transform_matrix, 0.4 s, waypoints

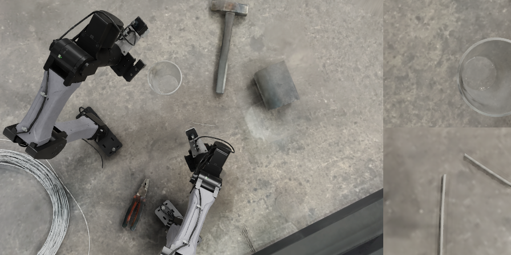R 240 -50 74, 13 49 -86, 96 -29 -2, 16. L 274 273 313, 45 1 -89, 0 -100 0, 92. Camera 241 -27 1134, 3 4 -100, 76 -65 0
right matrix: 0.262 0.956 0.133 0.240 0.824 -0.293 0.485 -0.050 0.503 -0.018 -0.864 0.074; gripper: 0.016
left matrix: 0.891 0.005 0.455 0.274 0.002 -1.000 0.006 0.273 0.455 -0.004 -0.891 0.313; gripper: 0.092

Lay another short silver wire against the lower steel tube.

right matrix: 0.295 0.944 0.146 0.248 0.823 -0.329 0.463 -0.032 0.485 -0.017 -0.874 0.023
